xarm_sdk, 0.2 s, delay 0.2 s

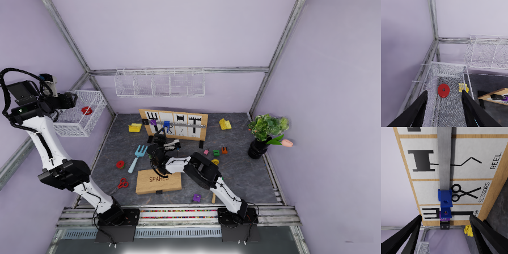R 412 94 175, 99 -12 0, 0 0 -100, 84. L 445 519 437, 91 7 -41, 8 -100 0, 59. Camera -120 -66 886, 63 0 -77, -1 -100 -1
right.set_servo_cartesian([412.4, 94.4, 174.8, -90.3, 0.2, -97.2])
right.set_gripper_position(769)
left.set_servo_cartesian([444.7, 518.7, 437.2, -179.9, -66.1, 4.4])
left.set_gripper_position(540)

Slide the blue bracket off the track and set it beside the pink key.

right.set_servo_cartesian([453.0, 84.3, 175.7, -90.2, 0.2, -97.2])
left.set_servo_cartesian([444.8, 518.7, 437.2, -179.6, -66.1, 4.1])
left.set_gripper_position(534)
